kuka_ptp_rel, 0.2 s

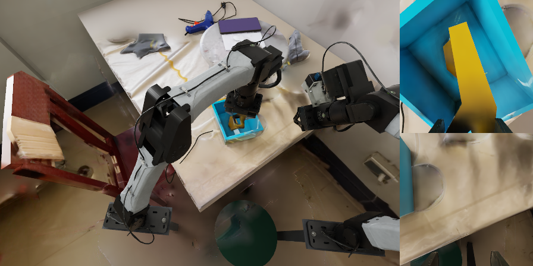R joints 24 80 63 -47 4 7, 312 -188 148, 44 12 -89, 27 -96 1, 48. L joints -43 129 125 -82 -1 -30, 333 2 117, 6 -3 -100, -23 -97 2, 46. Camera -29 85 658, 46 7 -88, 9 -100 -4

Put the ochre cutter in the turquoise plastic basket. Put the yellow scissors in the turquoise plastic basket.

R: PTP_REL {A1 -0.12, A2 0.05, A3 0.14, A4 -0.06, A5 -0.05, A6 -0.10}
R: GRIP(48.4)
L: PTP_REL {A1 -0.05, A2 -0.43, A3 -2.21, A4 1.93, A5 0.10, A6 0.01}
L: GRIP(0.1)
